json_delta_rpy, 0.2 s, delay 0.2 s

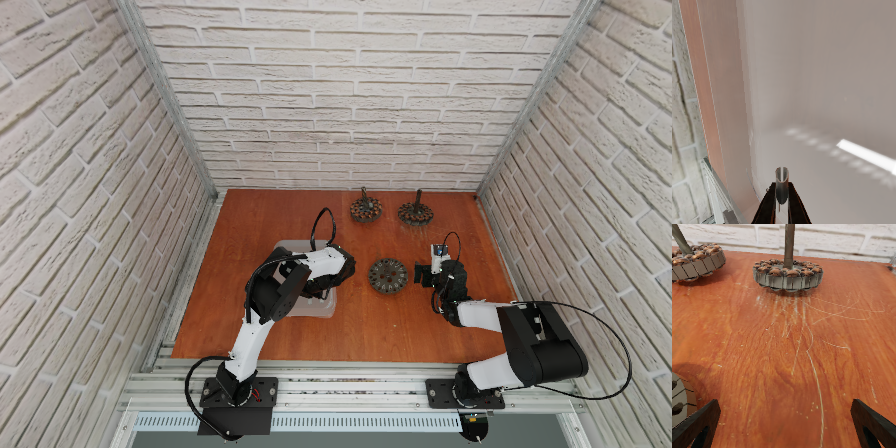R 370 -274 74, 89 -2 -46, 2 -100 8, 92. L 287 186 35, 9 72 -69, 3 -69 -72, 8. Camera -117 58 886, 63 -1 -78, 0 -100 2

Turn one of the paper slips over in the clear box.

{"left": {"position": {"x": 0.2, "y": -0.5, "z": 0.7}, "rotation": {"roll": -0.1, "pitch": -0.1, "yaw": 0.0}, "grip": 0.25}}
